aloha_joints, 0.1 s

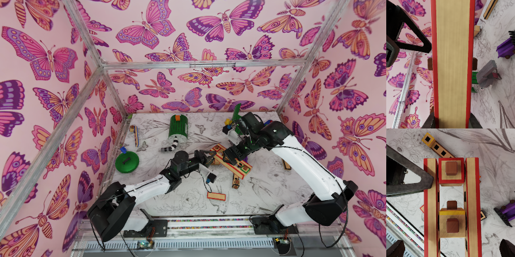R joints 36 85 96 -79 -9 -1, 245 -99 261, 20 35 -92, 64 -75 -15, 93. L joints -43 80 34 38 20 84, 265 -24 213, 44 -89 -12, -18 4 -98, 31. Camera -105 73 888, 62 0 -78, -2 -100 -1
[-0.748, 1.390, 0.601, 0.658, 0.355, 1.474, 0.33, 0.630, 1.491, 1.680, -1.377, -0.153, -0.024, 0.99]

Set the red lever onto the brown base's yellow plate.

[-0.749, 1.390, 0.601, 0.658, 0.355, 1.474, 0.00, 0.638, 1.482, 1.576, -1.271, -0.166, -0.028, 1.00]
